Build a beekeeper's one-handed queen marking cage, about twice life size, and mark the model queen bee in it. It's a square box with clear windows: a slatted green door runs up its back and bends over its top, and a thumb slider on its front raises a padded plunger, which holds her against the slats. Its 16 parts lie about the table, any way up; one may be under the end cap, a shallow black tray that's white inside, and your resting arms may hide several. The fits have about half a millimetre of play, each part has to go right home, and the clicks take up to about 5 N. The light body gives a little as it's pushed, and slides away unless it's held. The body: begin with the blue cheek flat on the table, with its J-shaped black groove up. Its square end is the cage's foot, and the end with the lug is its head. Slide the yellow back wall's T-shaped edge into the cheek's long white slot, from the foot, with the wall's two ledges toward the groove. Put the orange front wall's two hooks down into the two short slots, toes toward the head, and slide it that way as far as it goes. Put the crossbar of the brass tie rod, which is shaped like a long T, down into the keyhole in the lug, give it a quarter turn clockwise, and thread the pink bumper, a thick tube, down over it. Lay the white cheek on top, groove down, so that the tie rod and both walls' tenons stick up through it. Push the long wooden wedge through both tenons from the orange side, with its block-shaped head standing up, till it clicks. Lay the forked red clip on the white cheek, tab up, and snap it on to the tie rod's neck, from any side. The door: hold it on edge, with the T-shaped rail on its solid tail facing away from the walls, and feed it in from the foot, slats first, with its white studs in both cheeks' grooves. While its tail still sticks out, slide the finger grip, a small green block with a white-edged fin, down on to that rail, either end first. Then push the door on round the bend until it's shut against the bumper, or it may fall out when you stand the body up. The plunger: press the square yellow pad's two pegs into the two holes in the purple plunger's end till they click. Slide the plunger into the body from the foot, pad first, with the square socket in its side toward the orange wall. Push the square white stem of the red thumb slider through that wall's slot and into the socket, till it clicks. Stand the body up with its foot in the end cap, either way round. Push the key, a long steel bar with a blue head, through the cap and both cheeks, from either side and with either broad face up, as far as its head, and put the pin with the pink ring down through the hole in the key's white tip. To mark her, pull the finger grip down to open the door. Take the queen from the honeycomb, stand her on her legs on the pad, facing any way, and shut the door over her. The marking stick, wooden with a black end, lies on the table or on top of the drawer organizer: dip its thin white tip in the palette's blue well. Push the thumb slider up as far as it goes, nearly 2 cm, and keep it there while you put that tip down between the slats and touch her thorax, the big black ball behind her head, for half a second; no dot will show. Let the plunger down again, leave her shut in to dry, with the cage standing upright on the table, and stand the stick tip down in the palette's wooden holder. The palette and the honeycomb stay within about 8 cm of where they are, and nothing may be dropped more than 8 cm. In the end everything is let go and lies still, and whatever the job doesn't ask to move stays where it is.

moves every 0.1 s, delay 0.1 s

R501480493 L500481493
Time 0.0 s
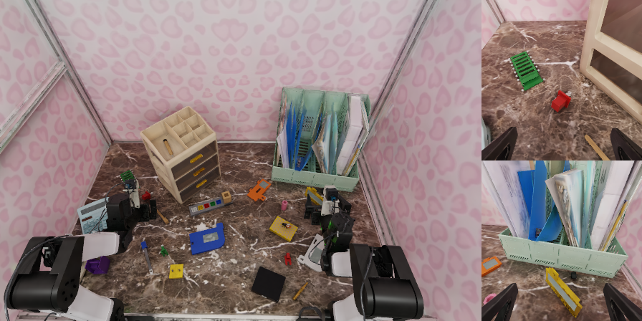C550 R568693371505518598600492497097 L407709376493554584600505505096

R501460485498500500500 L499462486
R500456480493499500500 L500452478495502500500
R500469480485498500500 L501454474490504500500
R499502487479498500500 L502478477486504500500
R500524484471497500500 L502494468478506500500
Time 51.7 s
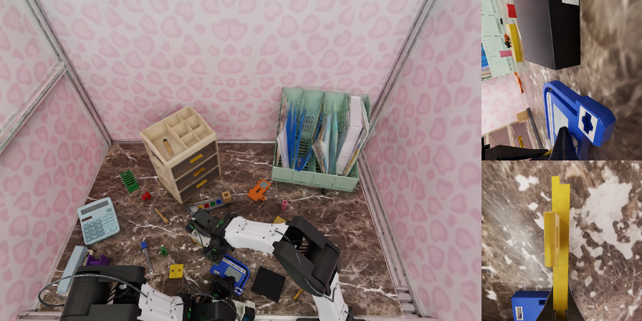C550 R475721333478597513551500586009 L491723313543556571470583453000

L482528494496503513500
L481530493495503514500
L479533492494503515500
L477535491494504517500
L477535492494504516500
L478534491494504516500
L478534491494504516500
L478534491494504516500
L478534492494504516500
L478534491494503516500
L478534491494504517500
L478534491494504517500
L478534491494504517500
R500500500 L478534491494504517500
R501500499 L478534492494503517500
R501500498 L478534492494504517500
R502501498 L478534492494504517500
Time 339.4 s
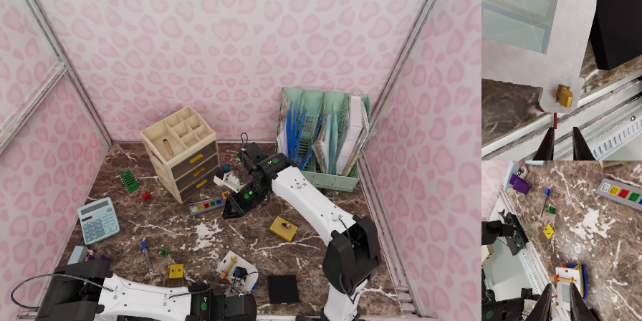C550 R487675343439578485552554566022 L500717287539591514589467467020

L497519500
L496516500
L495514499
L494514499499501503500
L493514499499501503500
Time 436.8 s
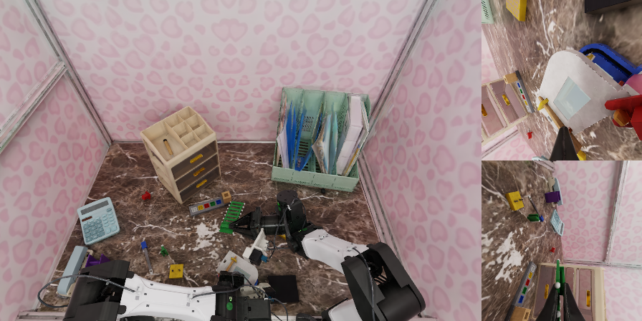C550 R491684338403523506478403512009 L492706310503574567493567426000

L502495501505499497500
L503494502505499497500
L503495502505499497500
L503495502505499497500
L502496502504499498500
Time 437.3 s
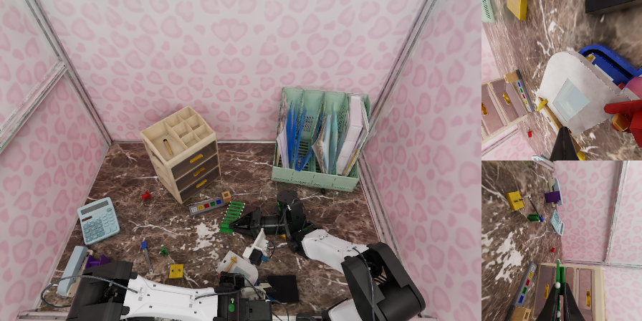C550 R491684338403523506478403512009 L492706310503573568494568427000

L502497501503499498500
L502498501
hold
hold
R495498501495505498492
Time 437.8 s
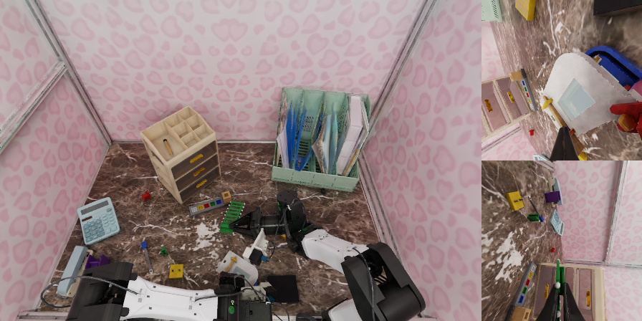C550 R491684338403523506478403512009 L493705310503570571496571430000

R491495501490511496492
R488492502486515494492
R487488502485517494492
R488487506483519494492
R489488508482521494492
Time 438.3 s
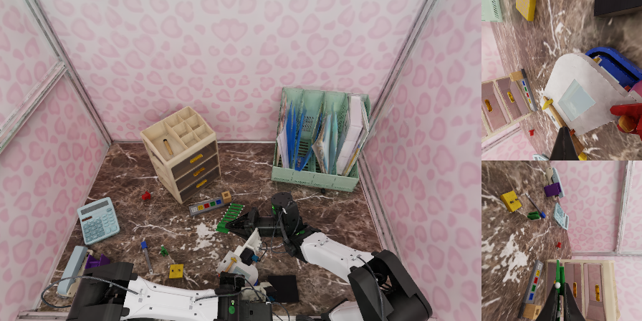C550 R488683338406530516476407528009 L493705310504570571496571430000

R489488508482522493492
R490489508482522493492
R491488508482522493492
R492489508482522493492
R493490506482522493492
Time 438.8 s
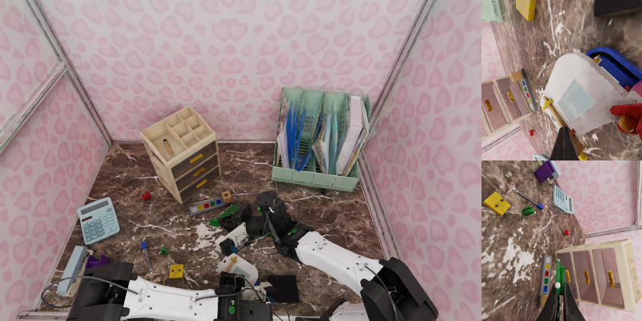C550 R482680340414542529478418553009 L493705310504570571496571430000

R493490505482522494492
R493494505482522493492
R493499505481522493492
R492507505480522492492
R493511504480521492492
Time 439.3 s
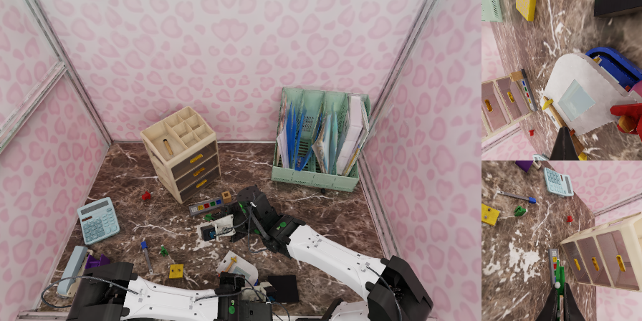C550 R478676342426555539489433573009 L493705310504570571496571430000

R493514503481521492492
R493515502482521492492
R492519501482521493492
R492521501483521493492
R492525501483521493492
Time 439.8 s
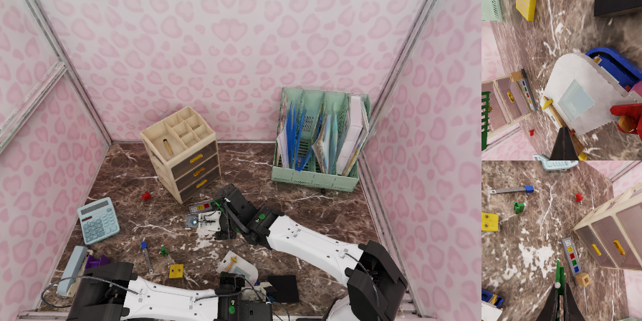C550 R474682343442571540504453588009 L493705310504570571496571430000

R491526501483520493492
R491526501483520494492
R490526500483520494492
R490526499483520494492
R489526498483519494492
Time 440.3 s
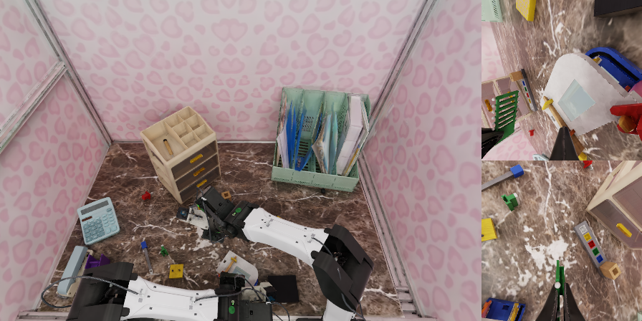C550 R470694345458584535523473593009 L493705310504570571496571430000

R490527497483519493492
R491528496483519493492
R492526497483518493492
R495523496485517493492
R496519496487514494492
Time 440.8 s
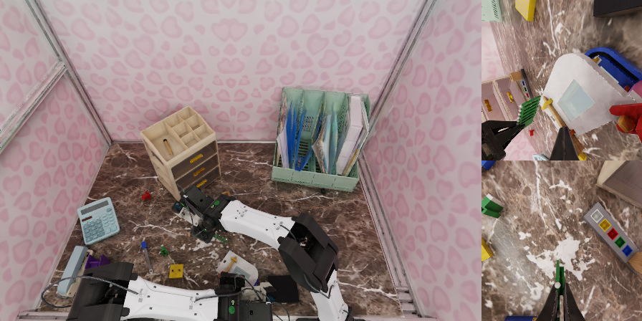C550 R466706347472593525545489589009 L493705310504571571496571430000

R500515494490510495492
R502512492493506497492
R503511492495504498492
R502510492496502498492
R503513492496502498492
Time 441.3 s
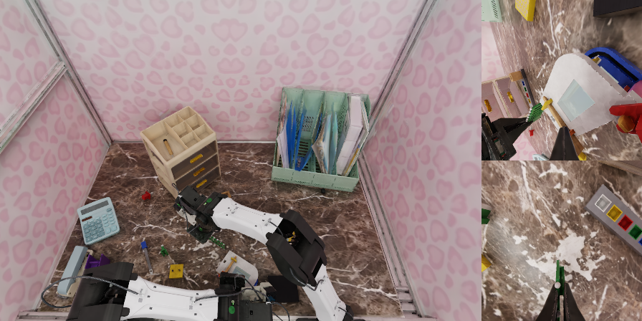C550 R465710347478595520555495583009 L493705310504571571496571430000

R504516492495501497492
R504516492495501497492
R502513493496500498492
R502510493497499498492
R502509493498498498492
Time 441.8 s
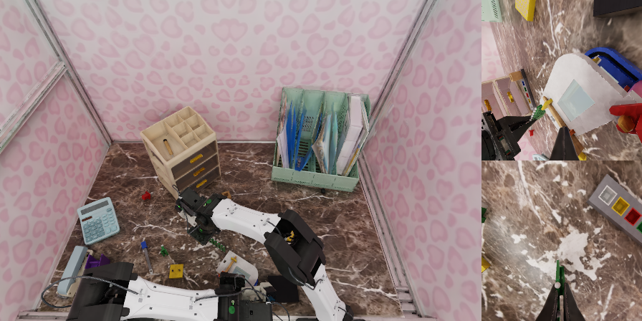C550 R466712346479596518557497582009 L493705310504571571496571430000

R501507494498498498492
R501507494
R501506496
R501505497
R501503498
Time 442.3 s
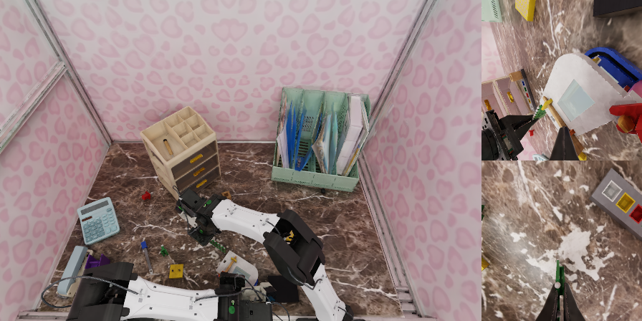C550 R466714346479596517557498582009 L493705310504571571496571430000

R501502498
hold
hold
hold
hold
hold
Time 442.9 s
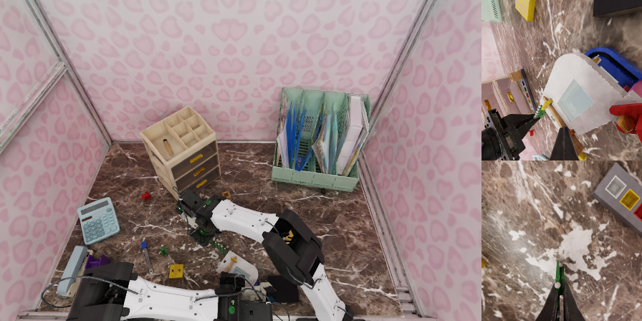C550 R467714345480597516557498582009 L493705310504571571496571430000

hold
R500500496 L500505500
R500502492500498500492 L500510500
R501503490 L499514499
R500500491 L498517499
R498495497502499503492 L493521495497499503500
R498494498502499503492 L489524492494499505500
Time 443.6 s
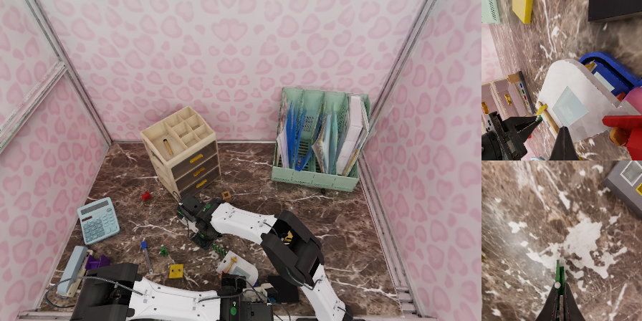C550 R468717343482597514556498583009 L494708310504571571496571429000

R498494498 L489519493494499504500
R498494498 L488519493493499504500
R498494498 L486522491492499505500
R498494498 L484525489491499506500
R498494498 L484526489490499506500
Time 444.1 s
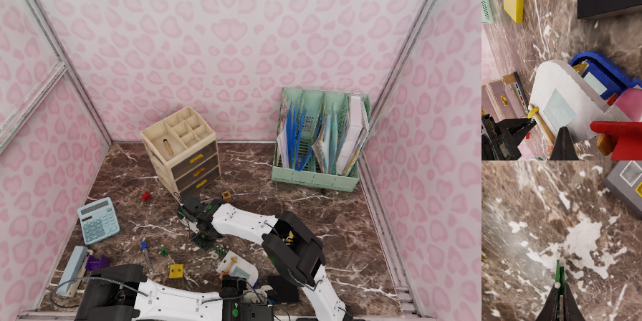C550 R468717342481597515555498583009 L494710309503572570495570429000

R498494499 L483528488489499507500
R499494500 L482530486488499507500
R499494502 L481533485487499508500
R500494502 L480535484486499509500
R500495502 L479538482485499509500
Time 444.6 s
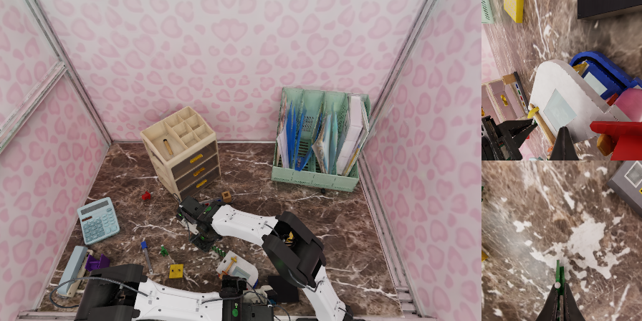C550 R467717341481597515554498584009 L494710309503572570495570429000

R500496502 L479538482485499509500
R500498502 L479538482485499509500
L479538482485499509500
L479538482485499509500
L479538482485499509500
L479538482485499509500
L479538482484499509500
L479538482484499509500
L479538482485499509500
R501499503 L479538482484499509500
R502499504500501500492 L479538482484499509500
R502499504 L479538482484499509500
R503498505 L479538482484499509500
R504498504 L479538482484499509500
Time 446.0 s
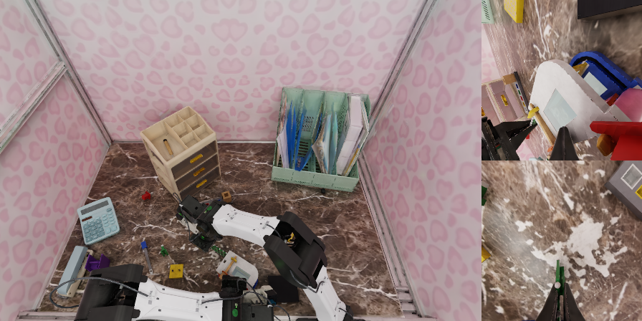C550 R467716341480597515554498584009 L494710309503572570495570429000

R505498502 L479538482484499509500
R505498500 L479538482484499509500
R505498499 L479538482484499509500
R505500498 L479538482484499509500
R505501498 L479538482484499509500
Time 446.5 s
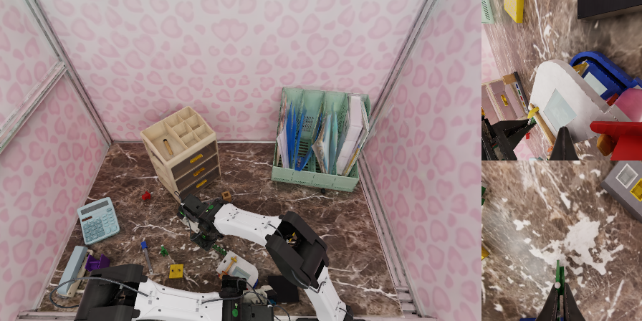C550 R468715342480597515555498584009 L494710309503572570495570429000

R505502498 L479538481484499509500
R505501498 L479538481485499509500
R505501499 L479538482484499509500
R504500499 L479538482484499509500
R503500500 L479538482484499509500
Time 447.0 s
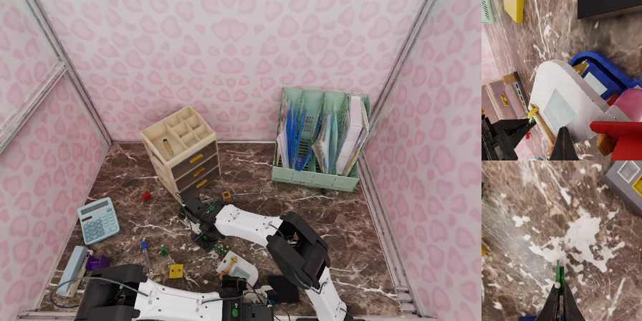C550 R469715341480597515555498584009 L494710309503572570495570429000

R503500500 L479538482484499509500
R503500500 L479538482484499509500
R502500500 L479538482484499509500
L479538482484499509500
L479538482484499509500
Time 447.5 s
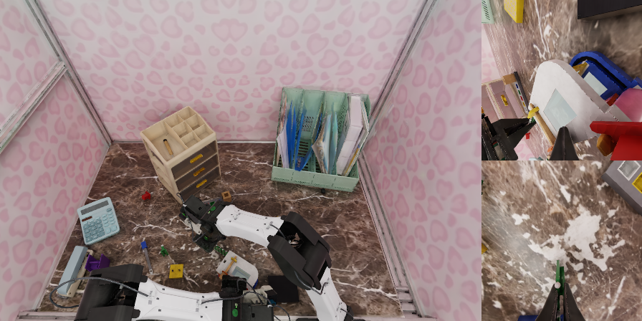C550 R470715341480597515555498584009 L494710309503572570495570429000

L479538482484499509500
R505502496499500498492 L479538482484499509500
R508504491498499496492 L479538481484499509500
R514504489498500496492 L479538481484499509500
R519504489499500497492 L479538482484499509500
R521503488 L479538482484499509500
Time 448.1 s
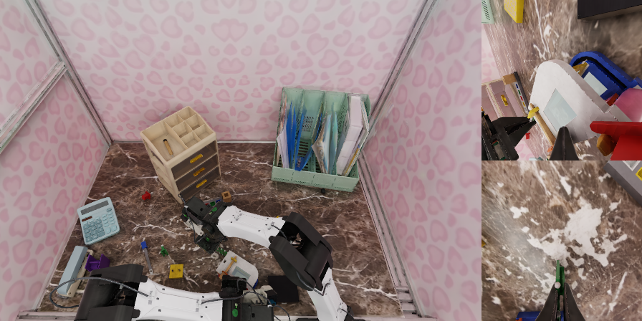C550 R472716339481597514555498584009 L494710309503572570495570429000

R520503488 L479538482484499509500
R517502490 L479538482484499509500
R514502491 L479538482484499509500
R512502493 L479538482484499509500
R510502493 L479538482484499509500
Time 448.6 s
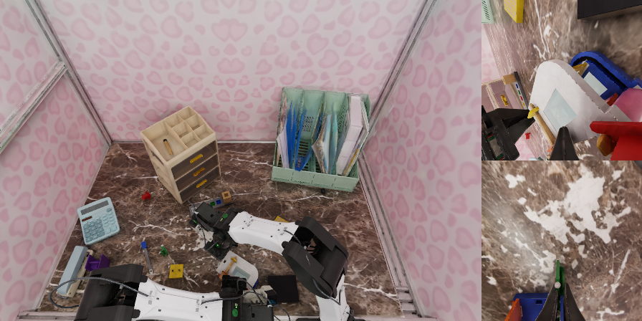C550 R480716335482597514555498584009 L494710309503572570495570429000

R509502494 L479538482484499509500
R510502494 L479538481484499509500
R510503493 L479538481484499509500
R507503495 L479538482484499509500
R503500498500500500492 L479538482484499509500
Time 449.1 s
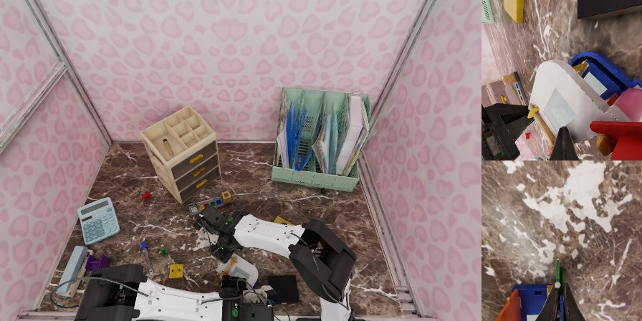C550 R483716333481597515555498584009 L494710309503572570495570429000

R500499500501500501492 L479538482484499509500
L479538482484499509500
L479538482484499509500
L479538482484499509500
L479538481484499509500
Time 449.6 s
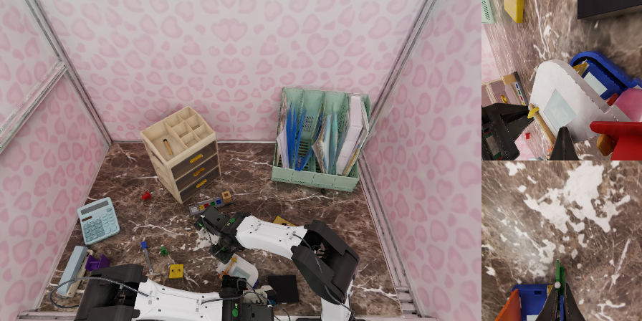C550 R483715333480597516555498584009 L494710309503571570495570429000

L479538482484499509500
L479538482484499509500
L479538482484499509500
L479538481484499509500
R501500499500500500524 L479538482484499509500
R501500499500500500524 L479538482484499509500
R501500499500500500518 L479538482484499509500
R501503499 L479538482484499509500
R501505499 L479538482484499509500
R501504499 L479538482484499509500
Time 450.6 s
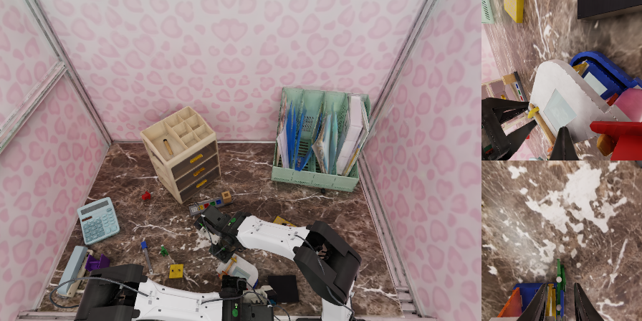C550 R483715333479596516555498584032 L494710309503572570495570429000

R500504500 L483531485487499508500
R500503500 L487525488490499506500
R500503500 L490518491493499504500
R500503500 L493513494495499503500
R500503500 L494512495495499503500
R500503500 L496508496496499502500
R500503500 L498505498498500501500
R500503500 L499502499499500500500
R500502500 L500500500
L501499500500500499500
L501496500
L500494500
L500493500
L500493500
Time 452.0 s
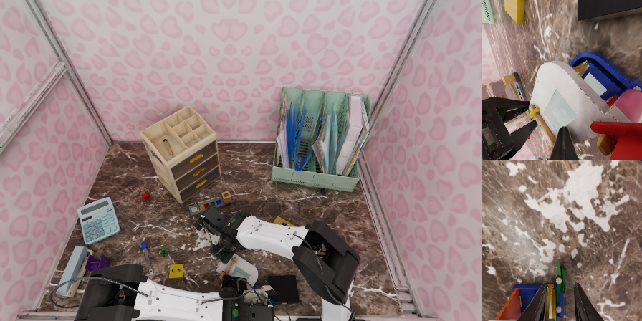C550 R483715333480597516555498584032 L494709309504572570495570429000

L499494500
L498495500
L497495500
L497496500
L498496500
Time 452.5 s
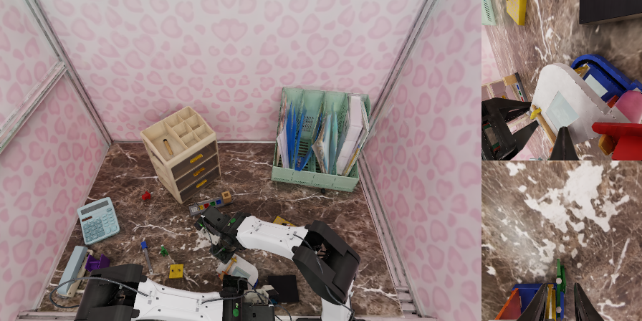C550 R483715333480597516555498584032 L495709309504572570495570429000

L498496500
L499496500
L500496500
L500498500
hold
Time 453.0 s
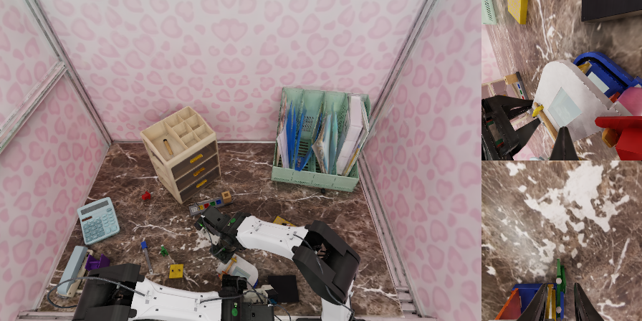C550 R483715333480597516555498584032 L494708309504572570495570429000

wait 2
L500488490
L499476480
L492468480
L483465487
L467469502500496502500
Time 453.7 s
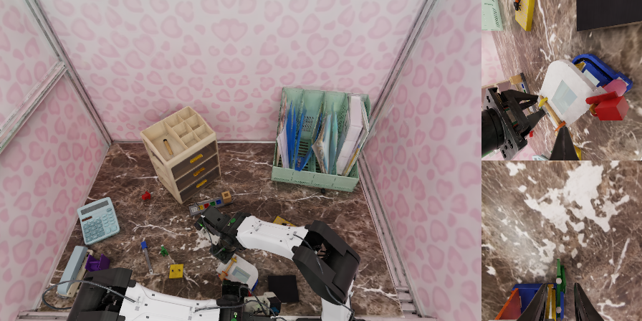C550 R483715333480597516555498584032 L495701303507572569494570429000

L461472512500496503500
L457475516500496503526
L454479518500497504526
L455480517500499505518
L457481516500500506500
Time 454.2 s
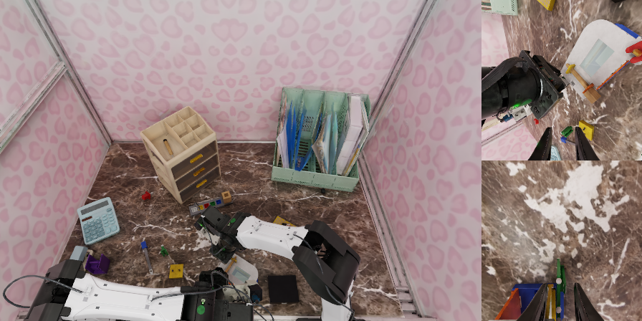C550 R483715333480597516555498584032 L482687307507572570500570428025

L458481515500500506500
L458482515499500506500
L458482515499500506500
L458482515499500507500
L460482514499501507500
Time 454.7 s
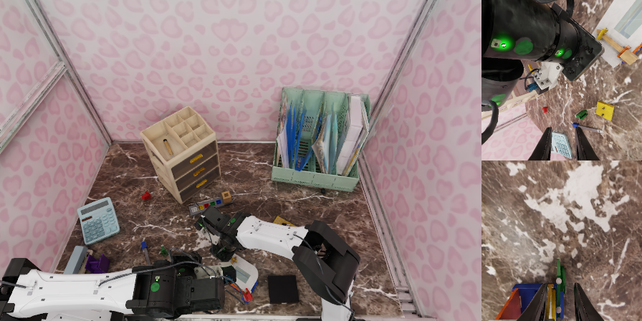C550 R483715333480597516555498584032 L466675314507571570502570428026

L461483513499501507500
L462482513499502506500
L463480513499502506500
L467485513499502505500
L470490513499502504500
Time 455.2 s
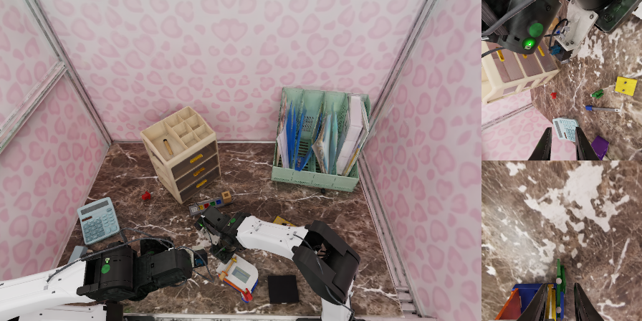C550 R483715333480597516555498584032 L450666320504571570502570429026

L474503512498503504500
L477514511498504504500
L483529510498505504500
L488537511499505502500
L492541512500505500500
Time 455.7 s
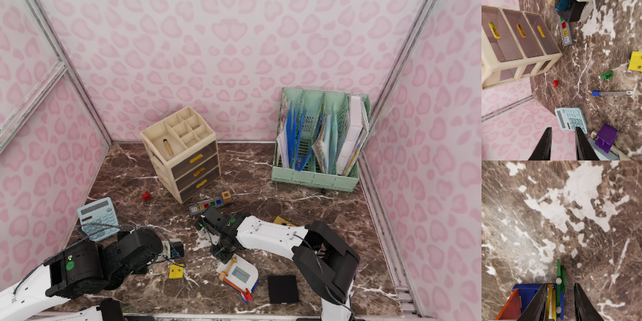C550 R483715333480597516555498584032 L435668323500572569500569428026

L494540514501504498500
L502525513502504497500
L502524514502505497500
L500527515502505497500
L499525513502503498500
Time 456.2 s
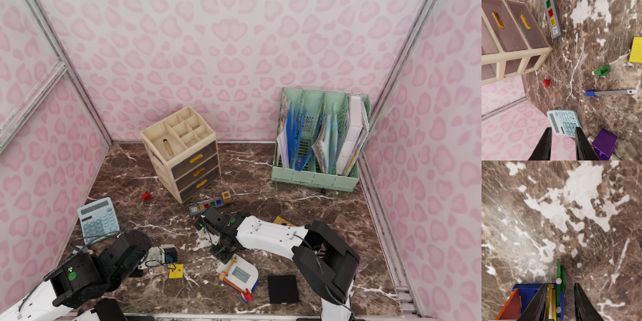C550 R483715333480597516555498584032 L429682326500573568499568427026

L499526513502504498500
L499527515503504497500
L498523513502503497500
L500521513502502496500
L502518515503500495500
